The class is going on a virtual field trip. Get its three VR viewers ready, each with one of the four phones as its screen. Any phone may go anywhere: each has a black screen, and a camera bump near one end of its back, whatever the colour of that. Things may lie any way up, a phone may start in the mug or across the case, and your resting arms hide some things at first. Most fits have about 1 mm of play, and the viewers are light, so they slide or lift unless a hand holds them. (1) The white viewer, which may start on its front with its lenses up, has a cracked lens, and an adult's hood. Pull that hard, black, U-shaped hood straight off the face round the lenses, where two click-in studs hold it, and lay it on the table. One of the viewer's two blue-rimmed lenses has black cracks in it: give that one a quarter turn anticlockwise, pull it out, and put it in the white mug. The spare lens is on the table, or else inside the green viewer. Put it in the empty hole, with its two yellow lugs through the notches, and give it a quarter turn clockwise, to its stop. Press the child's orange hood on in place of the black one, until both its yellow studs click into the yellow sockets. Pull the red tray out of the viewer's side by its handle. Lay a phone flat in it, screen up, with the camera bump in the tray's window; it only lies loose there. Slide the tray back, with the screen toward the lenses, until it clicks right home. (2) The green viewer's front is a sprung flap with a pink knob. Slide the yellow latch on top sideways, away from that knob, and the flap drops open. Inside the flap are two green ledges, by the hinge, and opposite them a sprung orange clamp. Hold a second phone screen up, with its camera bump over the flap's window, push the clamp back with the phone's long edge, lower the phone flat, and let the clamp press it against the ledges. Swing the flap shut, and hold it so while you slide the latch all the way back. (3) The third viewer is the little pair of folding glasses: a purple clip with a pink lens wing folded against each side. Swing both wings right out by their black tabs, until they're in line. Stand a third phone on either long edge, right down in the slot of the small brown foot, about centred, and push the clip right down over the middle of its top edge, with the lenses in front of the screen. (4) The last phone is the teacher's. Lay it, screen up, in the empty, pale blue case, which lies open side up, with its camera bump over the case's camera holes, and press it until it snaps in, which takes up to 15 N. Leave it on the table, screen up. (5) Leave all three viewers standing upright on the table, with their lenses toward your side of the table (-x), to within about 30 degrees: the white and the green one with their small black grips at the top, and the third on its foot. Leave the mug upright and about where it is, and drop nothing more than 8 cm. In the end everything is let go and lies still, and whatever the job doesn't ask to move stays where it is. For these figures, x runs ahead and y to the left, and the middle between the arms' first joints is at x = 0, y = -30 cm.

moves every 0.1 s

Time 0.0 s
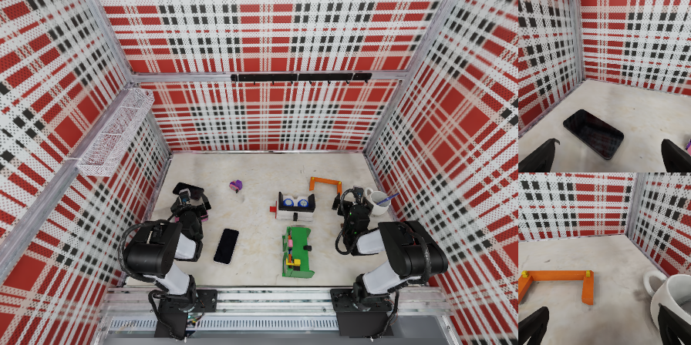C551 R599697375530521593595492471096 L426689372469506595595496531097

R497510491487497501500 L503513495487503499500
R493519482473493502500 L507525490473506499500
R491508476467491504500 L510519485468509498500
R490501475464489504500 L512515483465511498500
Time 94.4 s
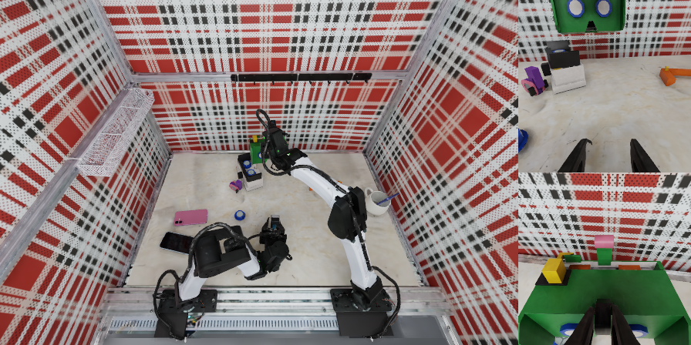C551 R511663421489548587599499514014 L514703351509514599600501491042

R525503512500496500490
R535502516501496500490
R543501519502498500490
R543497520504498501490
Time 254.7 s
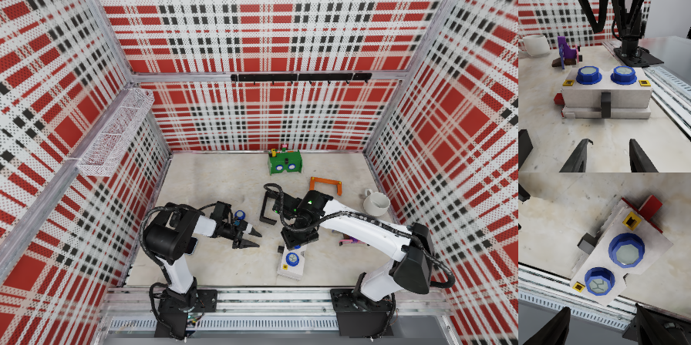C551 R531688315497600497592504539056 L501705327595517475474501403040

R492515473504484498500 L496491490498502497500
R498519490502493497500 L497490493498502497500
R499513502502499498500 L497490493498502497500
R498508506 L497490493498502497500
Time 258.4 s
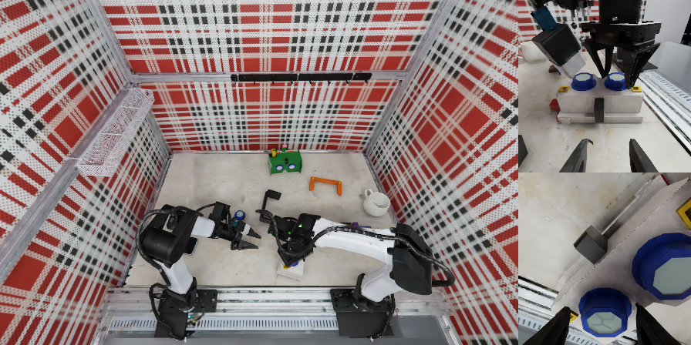C551 R530706311499600500587501549057 L500702325595513473473501404040

hold
hold
hold
R500499499499499500469
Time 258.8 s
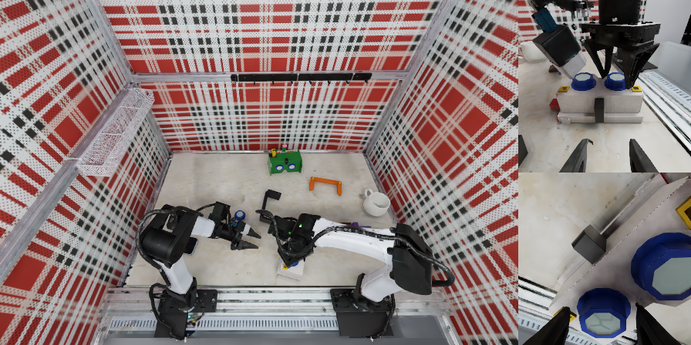C551 R530706311499600500587501549050 L500702325595513473473501404040

R500500499499499500469
R500499499499500500482
R500499499499500500488
R500500499500500500488
R500500499500500500488
R504505497498491498490
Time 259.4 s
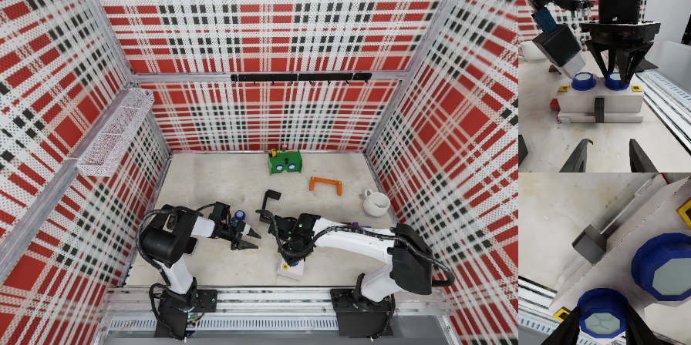C551 R530706311499600499587501550038 L500702325595513473473501404040

R508510495497482495490
R507509495497471496490
R506509496497463496490
R505509496497460497490
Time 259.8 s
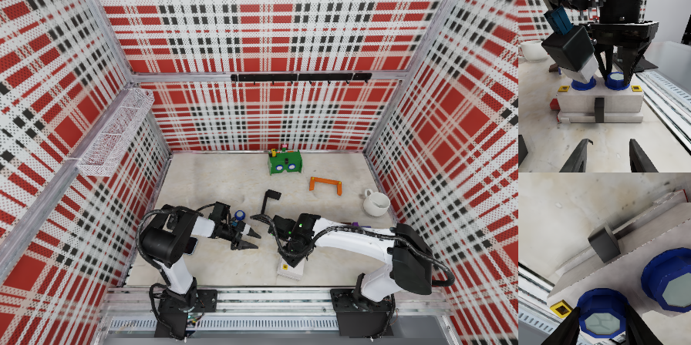C551 R530706311498600499572502570038 L500702325595513473473501404040

R505509497497458497490
R506509497498458496490
R506509498498458496490
R506509498498458496490
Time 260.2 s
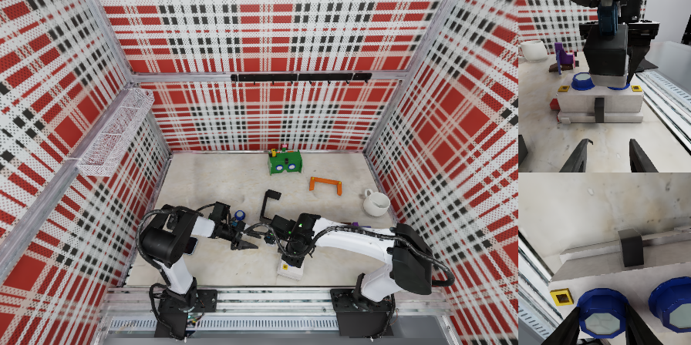C551 R530706311498600499540502592038 L500702325595513473473501404040

R506509498498458496490
R506509498498458496490
R506509498498458496490
R506509499498457495490
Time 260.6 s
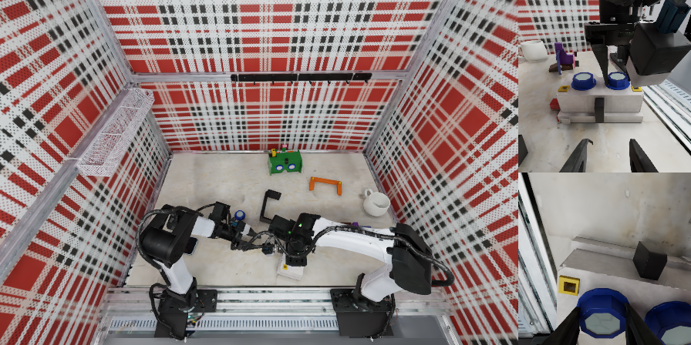C551 R530706311498600499501501600038 L500702325595513473473501404040

R506509499498457495490
R506509499498458495490
R506509499499459496490
R505508499499465496490
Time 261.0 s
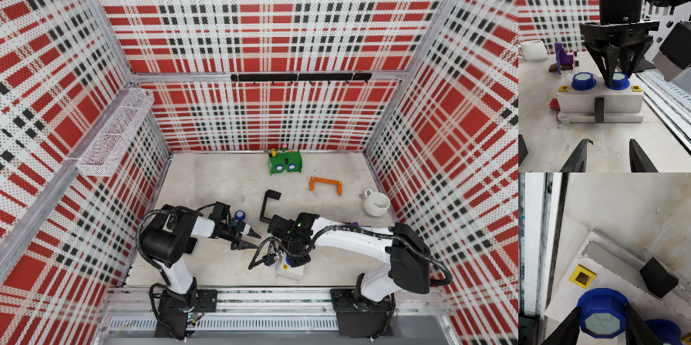C551 R530706311499600498464502593038 L500702325595513473473501404040

R504507499499471497490
R501503501500482498490
R498499503501491499490
R499500502501496499490
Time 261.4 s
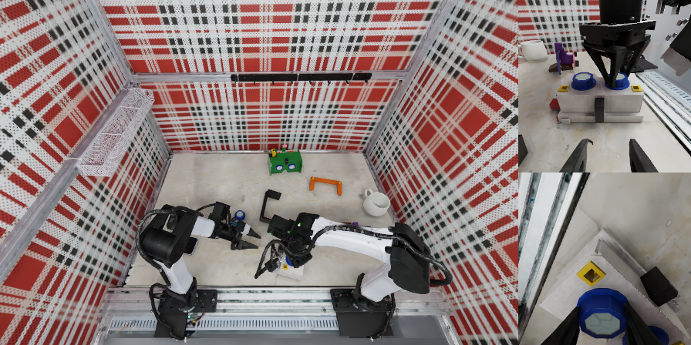C551 R530706311499600498449501586038 L500702325595513473473501404040

R499500502
R499500502
R499500502
R499500502
R499500502
R499500502
R499500502
R499500502
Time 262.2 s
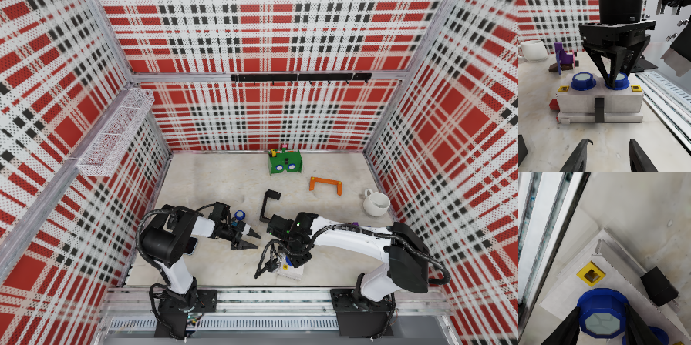C551 R530706311499600497448502585038 L500702325595513473473501404040

R499500502
hold
hold
hold
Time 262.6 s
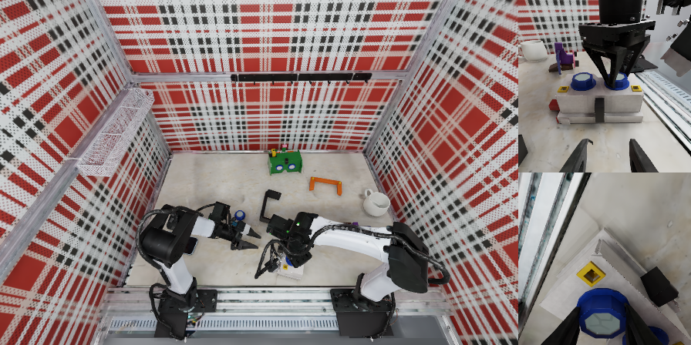C551 R530706311500600497447502585038 L500702325595513473473501404040

hold
R502494500
R505489498500500498490
R504482498
R503476498
R499477500500502501490
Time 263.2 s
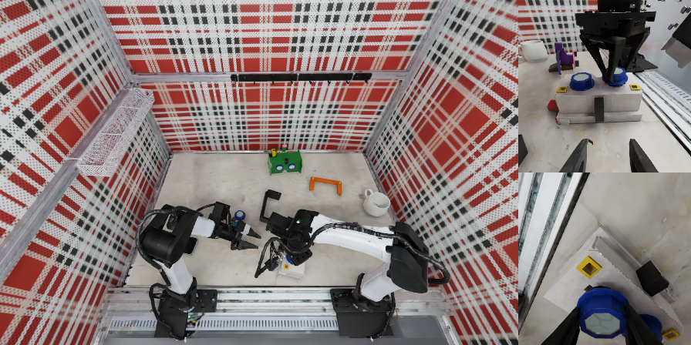C551 R530702312501600499446501584038 L500702325595513473473501404040

R499482499500502502490
R503490496
R505493495
R504494495
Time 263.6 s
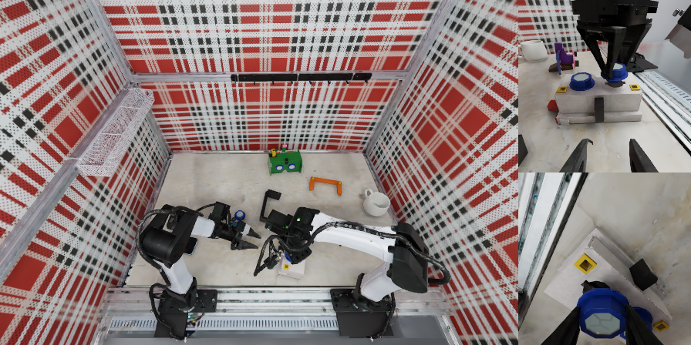C551 R529700313500600500446500584038 L500702325595513473473501404040

R504494495
R504494496
R504493496
R503494496
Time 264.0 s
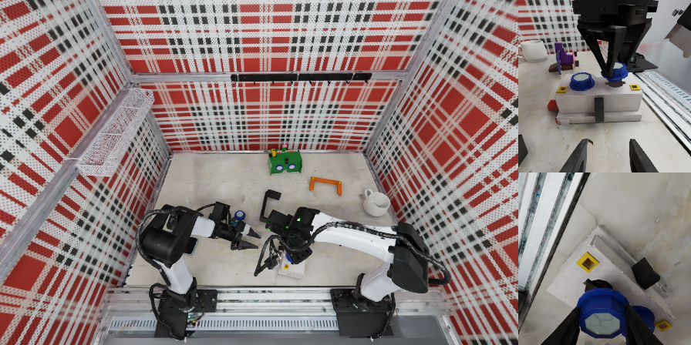C551 R530700312501600499446501584038 L500702325595513473473501404040

R501494497
R500496497
R499498498
R499500498
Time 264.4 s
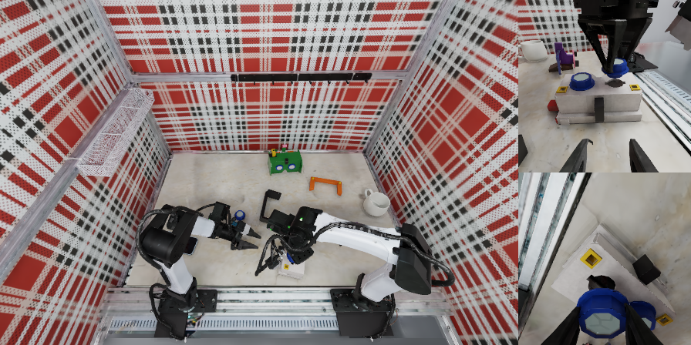C551 R530699312500600499447501585038 L500702325595513473473501404040

R498500499
hold
hold
hold
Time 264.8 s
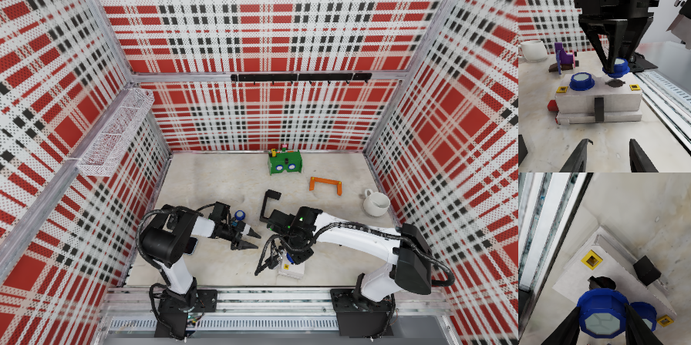C551 R530698311500600499448501585038 L500702325595513473473501404040

hold
R509491506499502499490
R518482512499504498490
R533477530499510498490
R545477544499515497490
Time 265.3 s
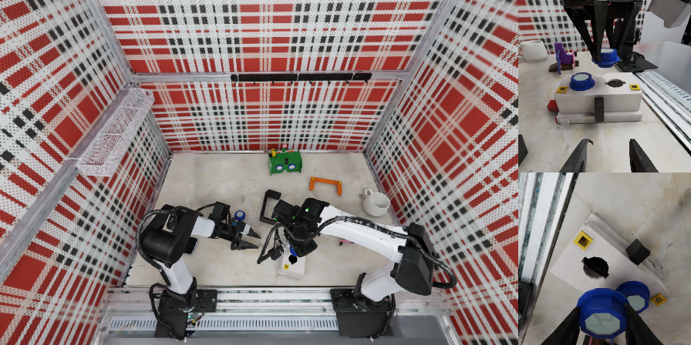C551 R535693318499600499456501590037 L500702325595513473473501404040

R554480551499520497490
R556482551498521497490
R558485549498521497490
R559488548498522497490
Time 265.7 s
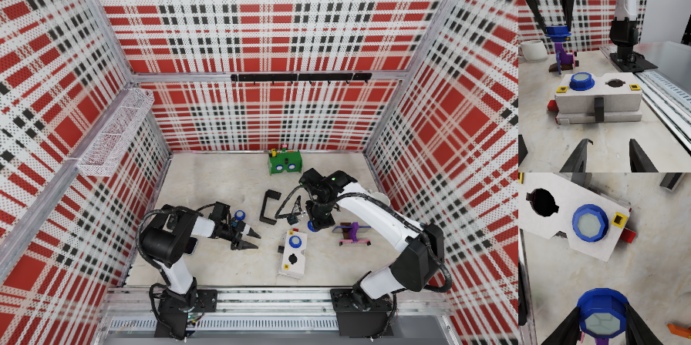C551 R553685337498600501485498599037 L500702325595513473473501404040

R560495545496523497490
R561499544496524497490
R563501542496526497490
R565502541496527498490
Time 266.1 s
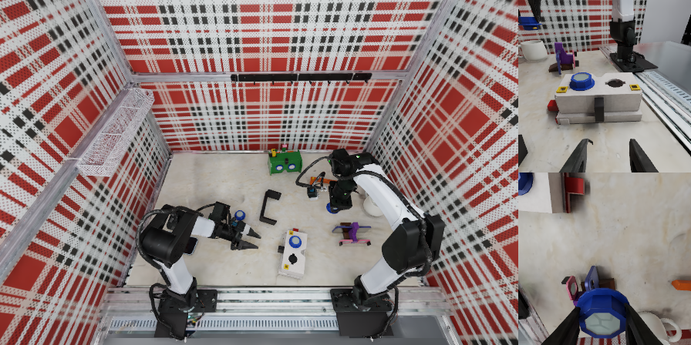C551 R573682354499600502516499599037 L500702325595513473473501404040

R567506538496528498490
R569510535496530499490
R571515531497531499490
R572518530498532500490
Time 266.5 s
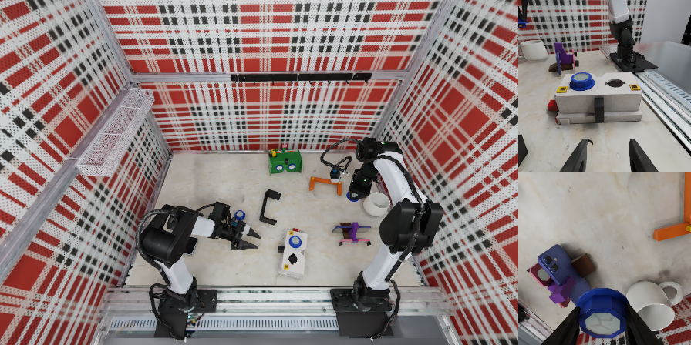C551 R597683366500600502549498587037 L500702325595513473473501404040

R574521527499532500490
R575524525499532500490
R572528518499531500490
R569531513499530500490
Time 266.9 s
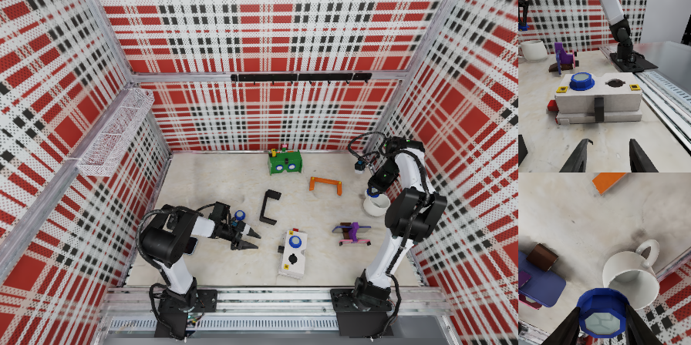C551 R622688373501600502576498565037 L500702325595513473473501404040

R551527505498522501490
R536521502498515501490
R517514501498507501490
R507510502499503501490
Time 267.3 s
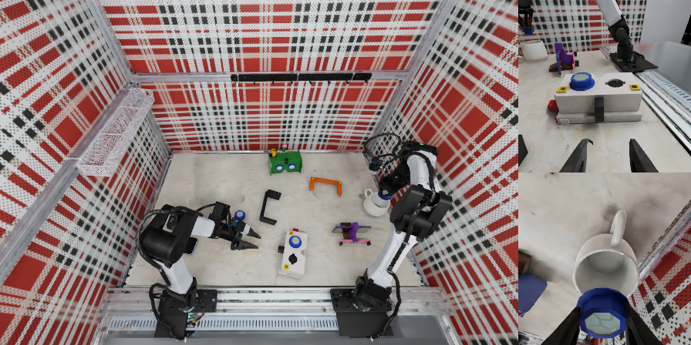C551 R633692374501600502585499552037 L500702325595513473473501404040

R502510502
R501510502
R501510501
R501510501
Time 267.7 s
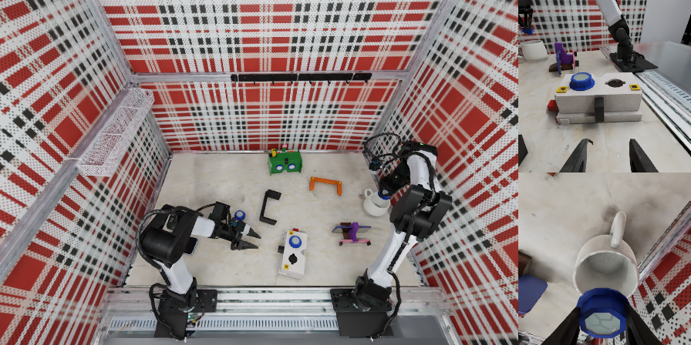C551 R633692374500600502586499552037 L500702325595513473473501404040

R502510501
R501508501
R501505500
R500502499
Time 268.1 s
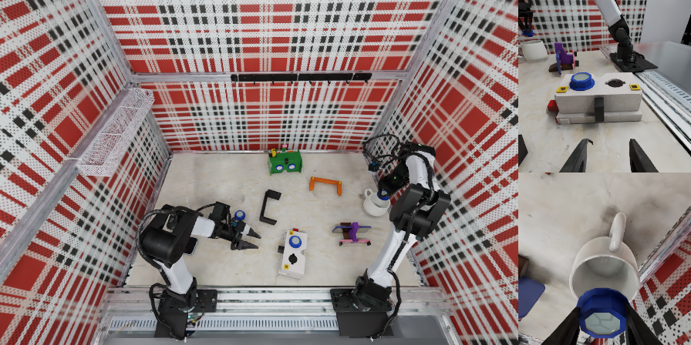C551 R633694374500600501586500552037 L500702325595513473473501404040

hold
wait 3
R501509500500500499490
R502517502501500499490
R503524503
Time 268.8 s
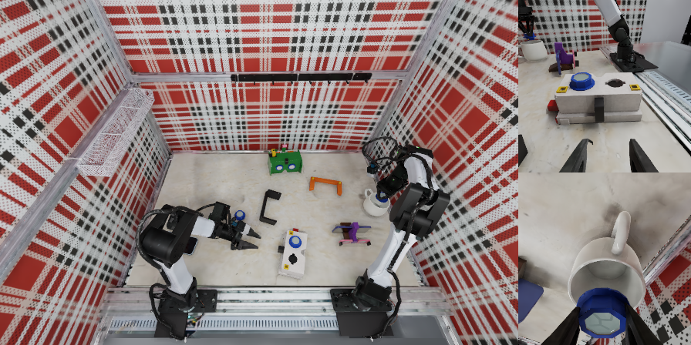C551 R633699374499600499586501552037 L500702325595513473473501404040

R503526505503500498490
R504525506503500498490
R503523505503500498490
R503515505503500498490
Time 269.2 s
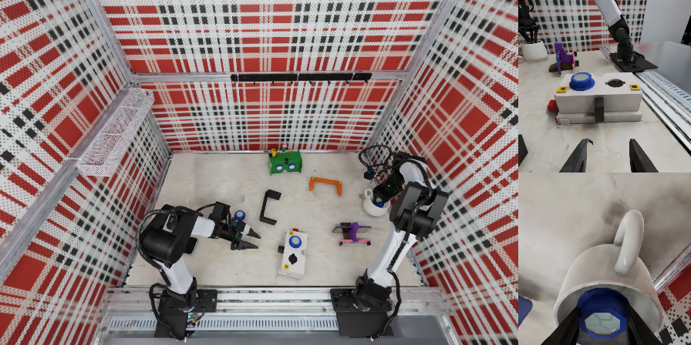C551 R633708373499600499586502551037 L500702325595513473473501404040

R502511503
R502504503
R502500503
R501498502
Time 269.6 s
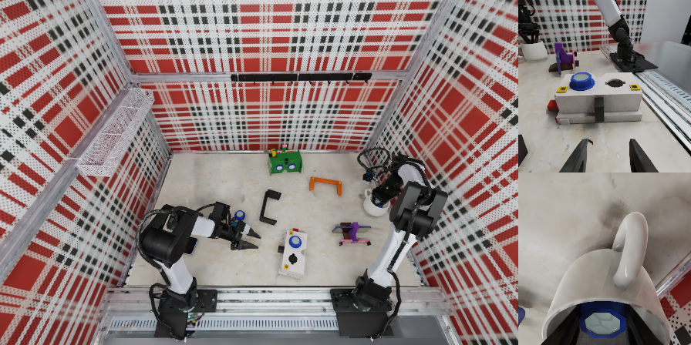C551 R633711374499600500586501551037 L500702325595513473473501404040

R501497501
R501497501
R501497500
R500497500
R500497500
R500497500
R500497500
R500497500
R500497500
R501497501
R501497501
R501497501
R501497501
R501497500
R501497501
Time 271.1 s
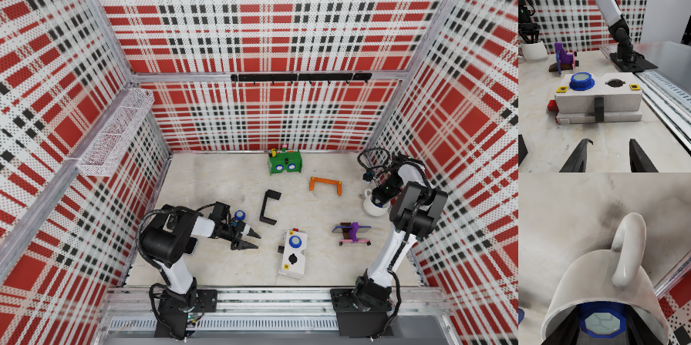C551 R633710374500600500586500551037 L500702325595513473473501404040

R501498500
hold
hold
hold
R500500500499500500514
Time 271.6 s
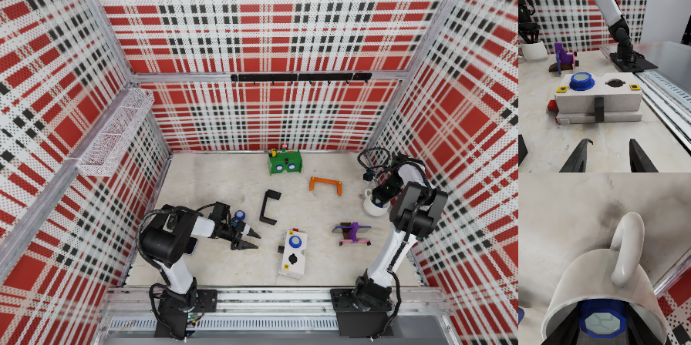C551 R633710374500600500586500551038 L500702325595513473473501404040

R500500500499500500507
R500500500499500500505
hold
hold
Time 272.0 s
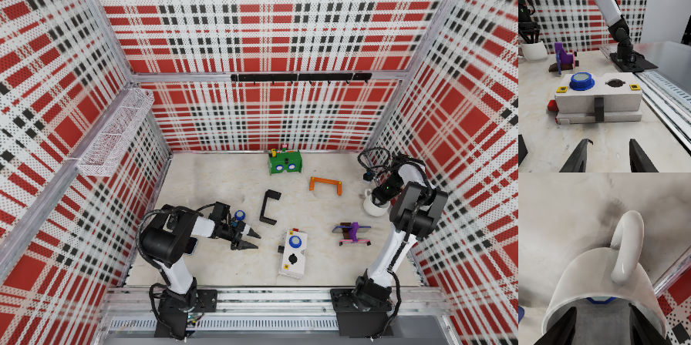C551 R634710374500600500586499551045 L500702325595513473473501404040

hold
hold
R497489495497500502500 L497504508494492508517
R495477490495500503500 L494508516488484516517
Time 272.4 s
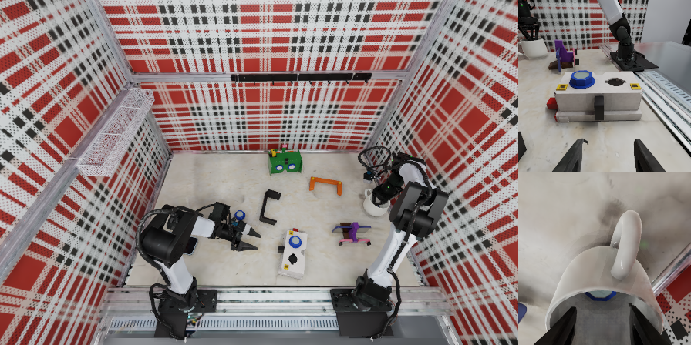C551 R634707374500600500586500551045 L500704325595516475475496403052

R495466491496500502500 L489508523483477523509
R495463492496500502500 L485502531482472526500
R497470495498500501500 L483502531482471527500
R500476500500500500500 L482504527480470527500
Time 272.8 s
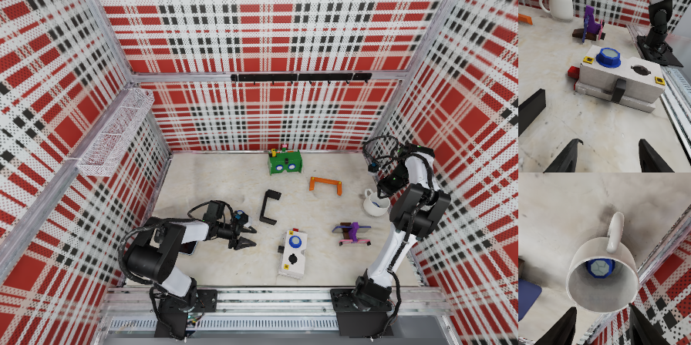C551 R634695375501600501586498551045 L496705331593536493501477403057

R499491498 L481505527480470527500
R498499497 L480503529481469527500
R498504497 L479502530482469527500
R499505498 L478502529483469527500
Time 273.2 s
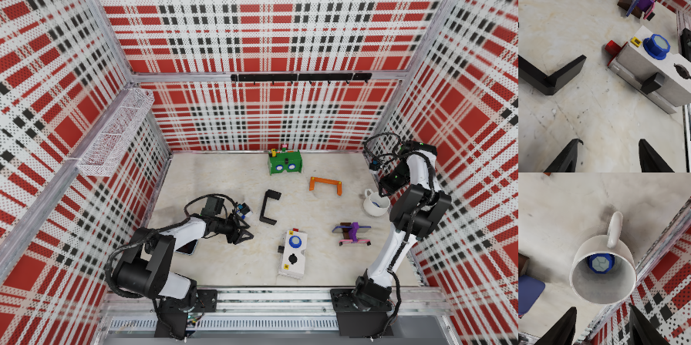C551 R634692374501600501586499551045 L491707339580560508535464414057

R499505499 L478500527483470527500
R500505499 L477498525484470527500
R500505499 L477496525485470527500
R500505500 L476498523484469528500
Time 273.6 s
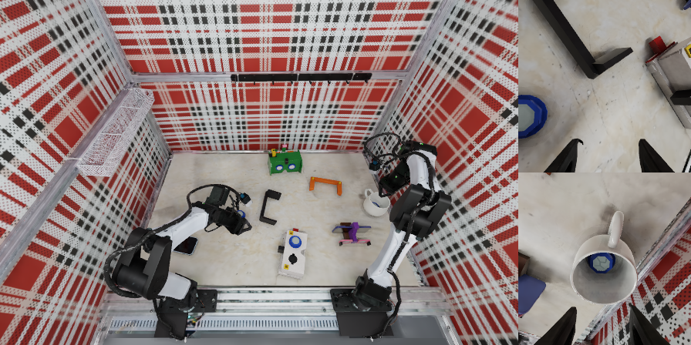C551 R634692374501600501586499551045 L486705346559579515564464432057

R500505500 L475501521483469528500
R500505500 L474501520482469528500
R500505499 L473499519483470528500
R500504500 L474498518483470529500
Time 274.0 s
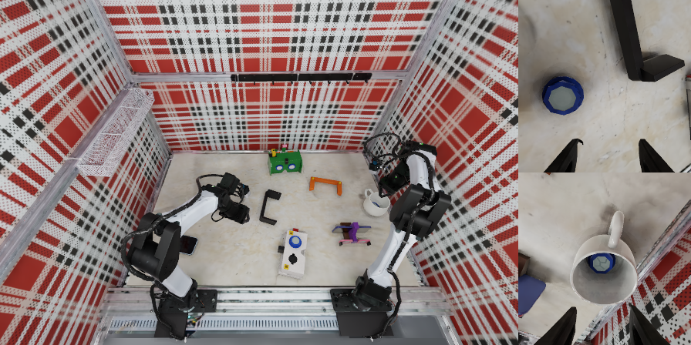C551 R634693374501600501586499551045 L481705354533594511587474458057

R500503500 L475496517484471528500
R500503500 L475495515484471528500
R500501500 L479498517487474525500
L483501519489476522500
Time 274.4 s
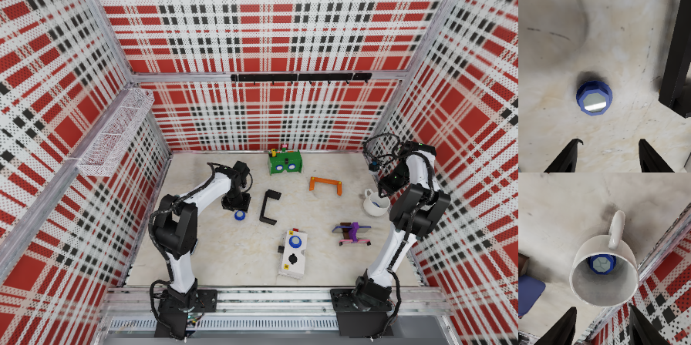C551 R634694374500600500586500551045 L478705362510599502598491483057

L489506511494485515500
L492508505498492508500
L493504498500497505500
L495501499500498504500
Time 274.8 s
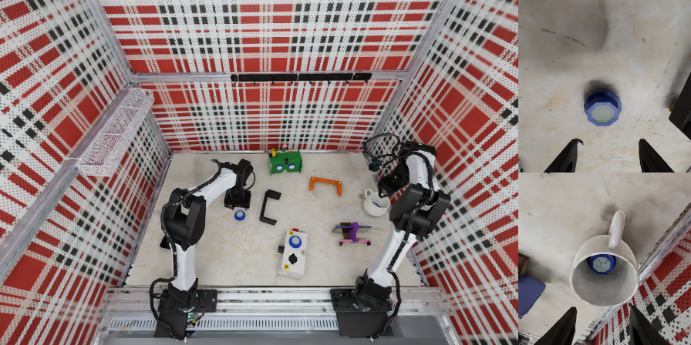C551 R634694374500600500586500551045 L478708364503600499600497491057

L495500500501498503500
L495499500501498503500
L495499500501498503500
L496499500501498503500
L496500500501499503500
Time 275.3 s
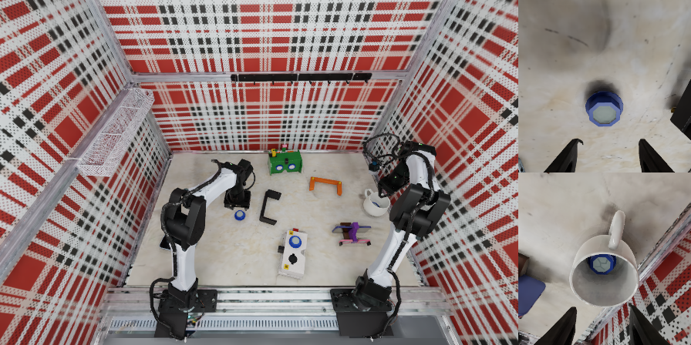C551 R634694374500600500586500551045 L477708364502600499600498492057

L497499500
L498500499
hold
hold
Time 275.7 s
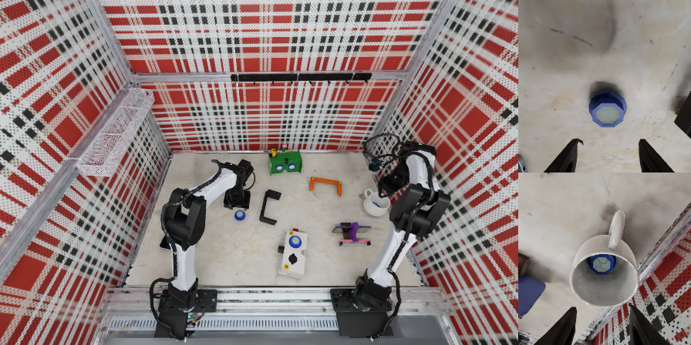C551 R634694374500600500586500551045 L476708364500600499600500493057

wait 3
L501502501
L502506502501500499500
L502510502
L503514502
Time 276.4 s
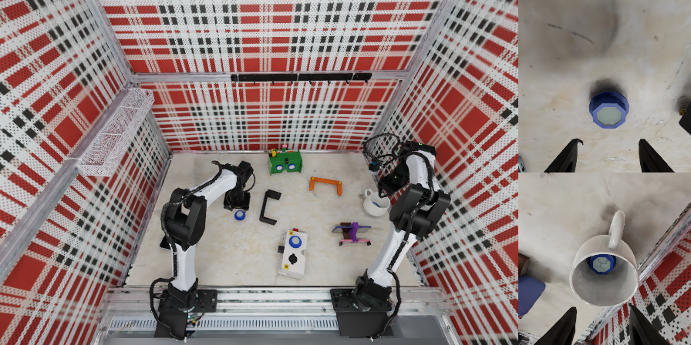C551 R634694374500600500586500551045 L476710363500600498600500493057

L504515504
L504516505
L504517506
L504518506
